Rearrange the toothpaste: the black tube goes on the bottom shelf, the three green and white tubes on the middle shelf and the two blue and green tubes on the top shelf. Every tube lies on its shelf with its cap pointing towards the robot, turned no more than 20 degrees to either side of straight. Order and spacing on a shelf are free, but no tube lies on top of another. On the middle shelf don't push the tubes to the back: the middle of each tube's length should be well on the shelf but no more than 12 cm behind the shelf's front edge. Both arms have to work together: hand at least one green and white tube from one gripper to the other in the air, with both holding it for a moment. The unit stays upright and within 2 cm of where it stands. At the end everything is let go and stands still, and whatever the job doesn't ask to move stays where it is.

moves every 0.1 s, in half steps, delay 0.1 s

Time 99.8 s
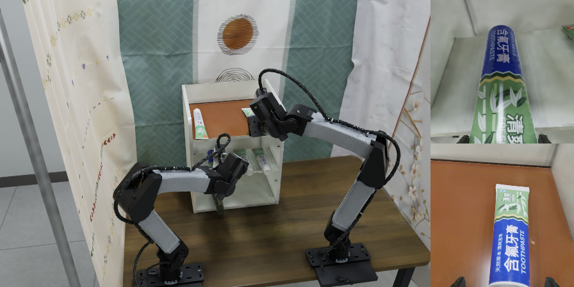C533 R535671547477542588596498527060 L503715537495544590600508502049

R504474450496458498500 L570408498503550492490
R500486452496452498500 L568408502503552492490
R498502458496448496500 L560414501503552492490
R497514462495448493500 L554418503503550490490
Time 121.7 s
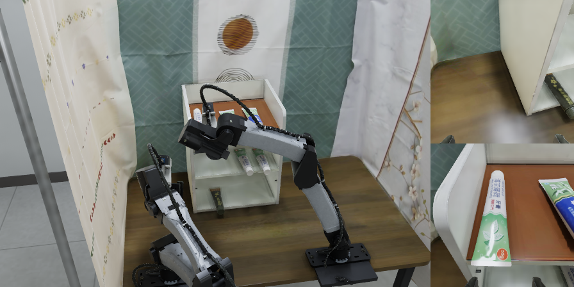C533 R492673532487535593599499515020 L462710515510540591599501488070

R454538516500498502485
R465556515499500494494
R475566512497500490500
R481554508497500490500
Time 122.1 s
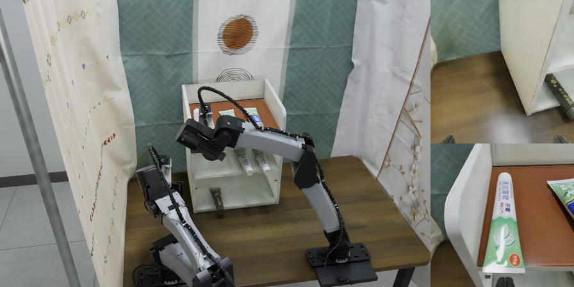C533 R489677534486534593599499515002 L462710515510540591599501488070

R485538507497498494500
R486524519
R487526531
R501516530
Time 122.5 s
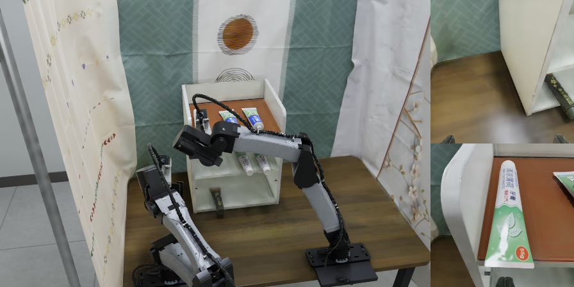C533 R488682536488534593599496514002 L462710515510540591599501488070

R514502523
R523492514497498506500
R525488510497498506500
R525494512497498506500
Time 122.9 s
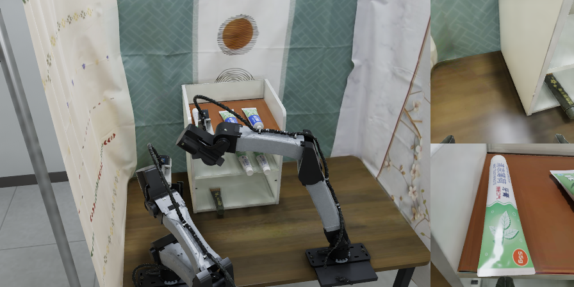C533 R491682539488534593599496514002 L462710515510540591599501488070

R525500514496498504500
R513504511496496504500
R501502506496496504500
R495486493496492504500
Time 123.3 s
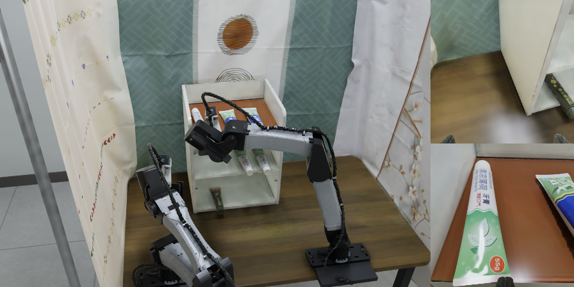C533 R495681540488534593599497514002 L462710515510540591599501488070

R493470485496490502500
R491460483496476502540
R491452483496464504540
R491468485496468502540 L512500499500510500500
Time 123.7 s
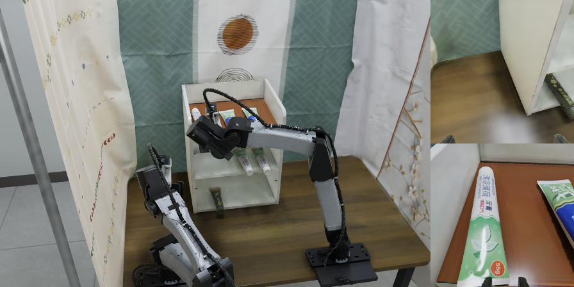C533 R496677539482535592598496520041 L462710515510540591599501488070

R485480491498478504529 L522498498500520502500
R474498494498486502519 L528498500500526502500
R474518496496490498505 L528496502500530502500
R478518496496492498500 L526492502500532504500
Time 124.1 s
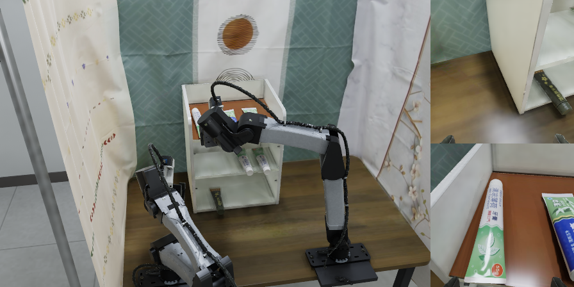C533 R496672538474534591596498528069 L466711515521542588597500477070

R480518498496494500500 L526486502504534504500
R484516499 L528482500506536505500
R488514499 L530480499508538505500
R490512499 L522480498508530505500
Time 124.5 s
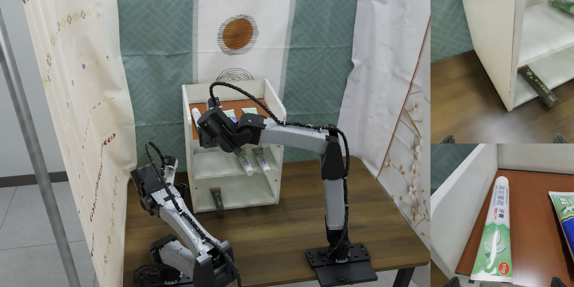C533 R495673538472535590595499530069 L469712515533543584593500464070

R494510501 L522480500508530503500
R496508502 L520482502506532503500
R498504502 L522484504504538500500
L522486504504540498500
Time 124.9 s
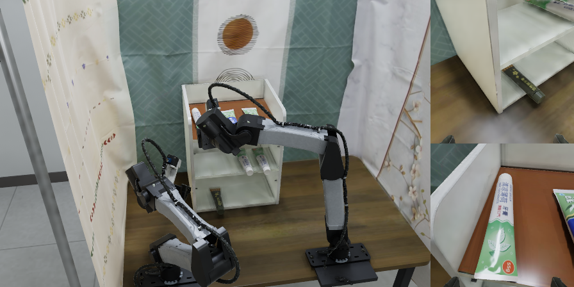C533 R494674538472535589595498531069 L471712515545543578587500451070

L518486502506530499500
L514484497508520499500
L510480497510510501500
L508478499508506501500
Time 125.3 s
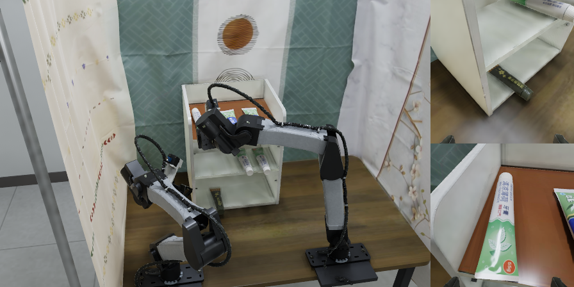C533 R494674538472535589595498531069 L473713516554543572581499441070

L504480500508504499500
L504480500506504499500
L502482500
L502490500
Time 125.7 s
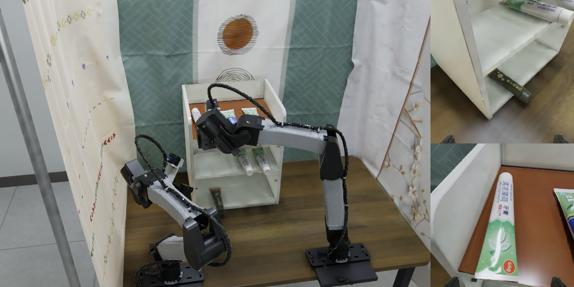C533 R494674538472536589595498531069 L474710516555541573580501439070

hold
hold
hold
hold
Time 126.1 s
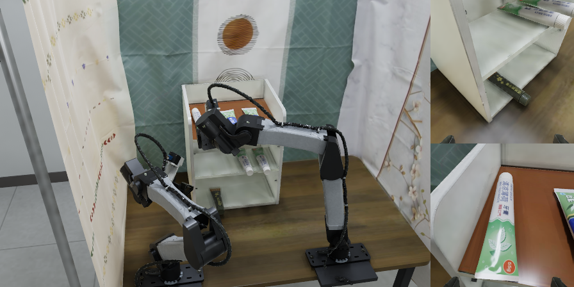C533 R494674538472536589595498531069 L474710516555541573579501439070

hold
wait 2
R490504517500506500491
R481510532500510502491
R476518542500512502495
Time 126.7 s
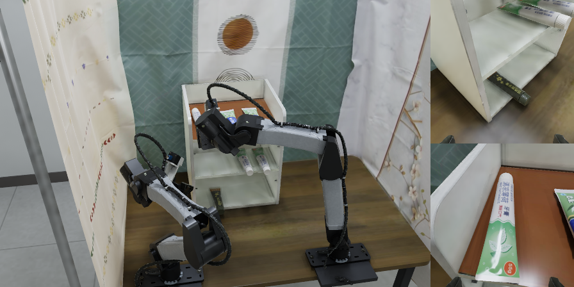C533 R491675541474536590596498528061 L474710516556541573579500439070

R480524540500510502500
R487520531502506504500
R490512523501504508500
R494514518501502506500
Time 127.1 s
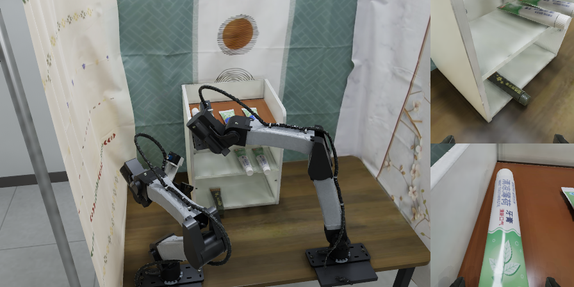C533 R490679546478536591597498524061 L474710516556541573579500439070

R497528516
R497526510
R497514506
R500514502498498498460
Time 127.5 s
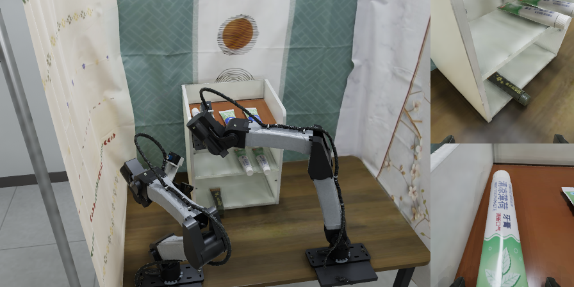C533 R490681548479534592597499522060 L474710516556541573579500439070

R498514502498496496460
R500514500496496496460
R500514500496496496462
R500514498496498496463
